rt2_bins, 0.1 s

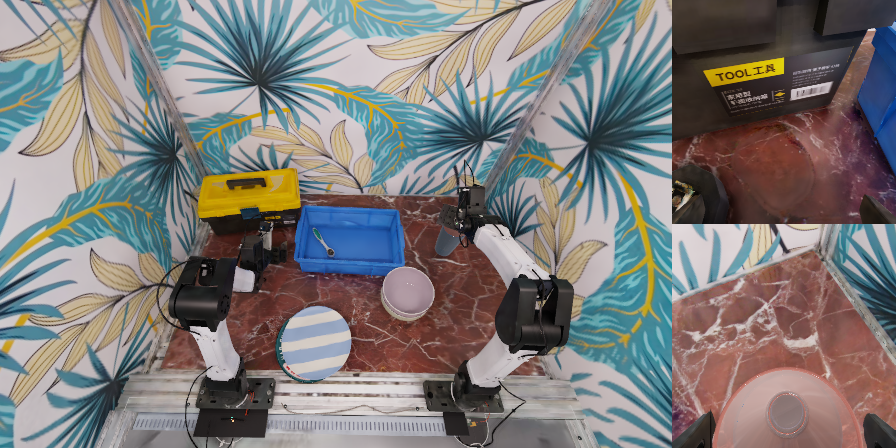R 473 -362 180, 64 -30 -70, -42 -91 0, 93. L 461 268 54, 88 -14 -45, -15 -99 0, 90. Camera -105 49 886, 62 -1 -79, 1 -100 1

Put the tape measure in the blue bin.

0 124 130 132 128 128 128 0 126 132 131 128 132 133 8
